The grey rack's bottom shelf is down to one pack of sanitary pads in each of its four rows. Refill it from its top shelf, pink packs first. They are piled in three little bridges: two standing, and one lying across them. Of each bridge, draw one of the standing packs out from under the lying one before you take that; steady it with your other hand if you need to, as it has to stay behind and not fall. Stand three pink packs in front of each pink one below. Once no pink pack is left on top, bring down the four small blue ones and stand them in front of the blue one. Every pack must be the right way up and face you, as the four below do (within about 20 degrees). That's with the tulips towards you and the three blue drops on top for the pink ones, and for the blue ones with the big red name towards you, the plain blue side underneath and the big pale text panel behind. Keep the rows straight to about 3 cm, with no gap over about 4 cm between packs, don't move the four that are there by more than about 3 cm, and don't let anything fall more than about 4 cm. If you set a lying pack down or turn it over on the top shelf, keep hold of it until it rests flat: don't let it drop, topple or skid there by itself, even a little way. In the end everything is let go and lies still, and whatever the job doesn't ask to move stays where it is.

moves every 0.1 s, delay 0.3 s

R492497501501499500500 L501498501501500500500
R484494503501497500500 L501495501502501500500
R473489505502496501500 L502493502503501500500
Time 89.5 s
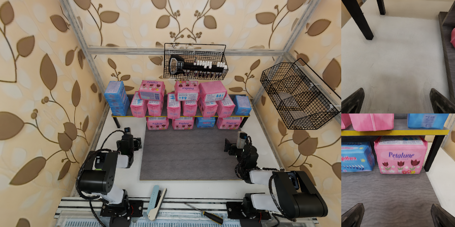C549 R595701371504533594600501495093 L437715378481557580598505520094

R469483508503496501500 L502490502504502500500
R466476511505497502500 L503487503506502500500
R466471514507498502500 L504484503507503500500
R467471513506499503500 L505482504508503500500
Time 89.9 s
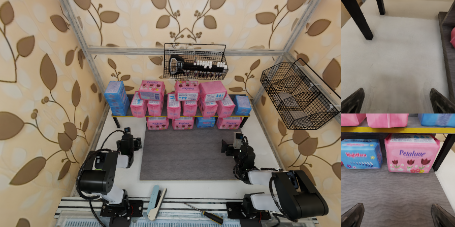C549 R588702370498535594600500502093 L437715378481557580598505519094

R467473513506499503500 L505479505509504500500
R467475513505499503460 L505477506510504500500
R467477513504499502460 L505476506510504501500
R466478512504499502460 L506475506511505501500
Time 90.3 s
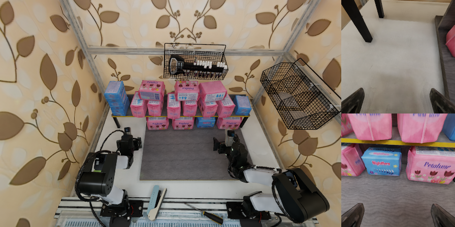C549 R574696373490531595599501510093 L438713378483555582598503518094

R466477512504498502460 L506474506511505501500
R465478512504498502460 L507473506511505501500
R465477512504498502474 L507473506512505501500
R464477512504498502492 L507472506512505500500
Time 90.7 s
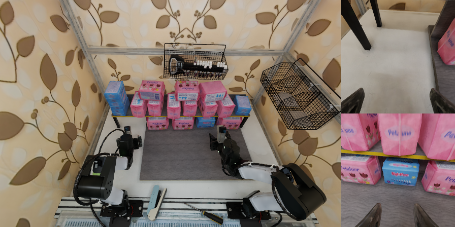C549 R560690376483527595598502518026 L439708379487549586599502515094

R463477512504498503500 L507473506512505500500
R463477512504498503500 L507471506512506501500
R463477512504497503500 L507471506513506501500
R463477512504497503500 L507471505513506501500
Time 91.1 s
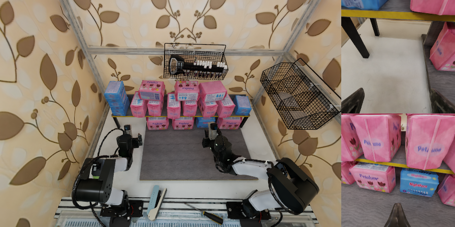C549 R547684378476523594597502524000 L441703381490542590599500511094

R463477511504497502500 L508471505513505501500
R462477511504497502500 L508470505513505501500
R461477511504497502500 L507469505513505501500
R461477511504497502500 L507468505513505501500
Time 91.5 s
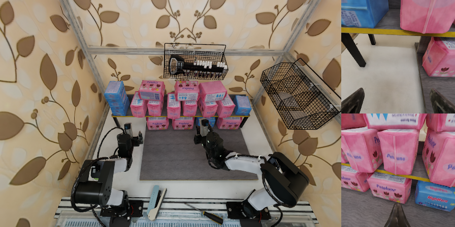C549 R536680381471521593596503529000 L443699382494536593600499506094

R461477511504496501500 L507468505513505501500
R461478510504496501500 L508468505514505500500
R461477510505496501500 L508467505514506500500
R460478510504495501500 L508466506514506501500
